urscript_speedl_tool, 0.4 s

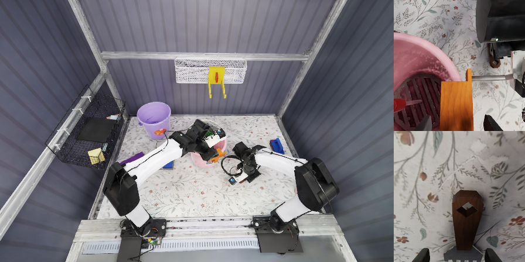R 277 823 377, 16 99 7, -51 2 86, 51. L 86 655 427, 61 74 28, 42 -1 -91, 49. Camera 878, 1 76 64, 100 -1 0

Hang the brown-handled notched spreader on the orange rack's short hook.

speedl(in_tool([0.000, 0.002, 0.042, 0.00, 0.00, 0.01]), a=5) # right
rq_move(116) # right
speedl(in_tool([0.000, 0.000, 0.000, 0.00, 0.00, 0.00]), a=5) # left
rq_move(118) # left
